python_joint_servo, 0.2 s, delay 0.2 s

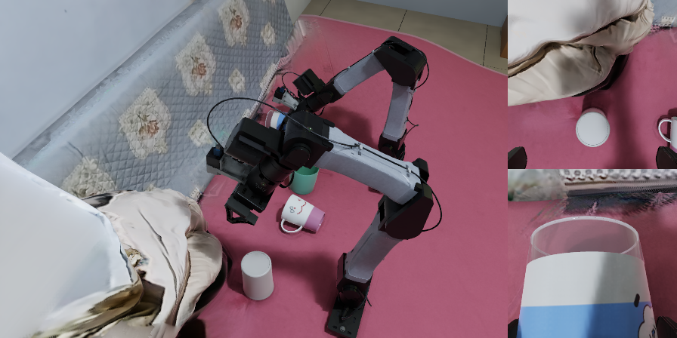R joints -10 94 42 -1 -5 -8, 381 -301 69, 61 -1 -79, 0 -100 1, 91. L joints 14 79 102 -86 6 11, 275 301 357, 46 1 -89, 2 -100 0, 92. Camera 31 801 1047, 27 -63 -73, -92 -40 0
right.servo_j([-0.174, 1.636, 0.741, -0.023, -0.095, -0.148])
right.gripper.move(0.091)
left.servo_j([0.239, 1.374, 1.785, -1.509, 0.098, 0.194])
left.gripper.move(0.092)

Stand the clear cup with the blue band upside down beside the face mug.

right.servo_j([-0.175, 1.646, 0.744, -0.019, -0.110, -0.148])
right.gripper.move(0.092)
